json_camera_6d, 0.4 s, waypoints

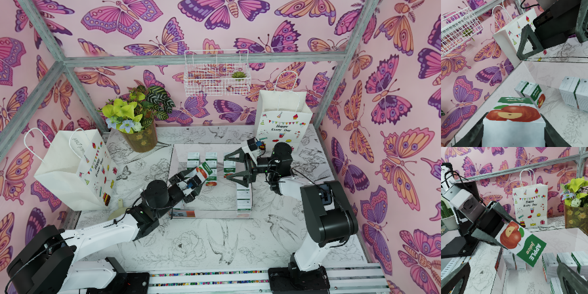R 29 70 805, -100 4 -5, -6 -66 75, 92. L -77 99 810, 65 -50 58, 60 80 3, 50. Camera 919, -1 -62 -78
{"right": {"position": [0.029, 0.070, 0.805], "rotation": [-0.002, -0.754, -0.657, -0.063, -0.656, 0.752], "gripper": 0.092}, "left": {"position": [-0.077, 0.099, 0.810], "rotation": [0.475, -0.327, -0.817, 0.597, 0.802, 0.026], "gripper": 0.050}}

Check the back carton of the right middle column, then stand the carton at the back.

{"right": {"position": [0.030, 0.074, 0.813], "rotation": [-0.057, -0.969, 0.240, -0.018, 0.241, 0.970], "gripper": 0.092}, "left": {"position": [-0.083, 0.084, 0.807], "rotation": [0.892, 0.315, -0.326, 0.011, 0.704, 0.710], "gripper": 0.040}}
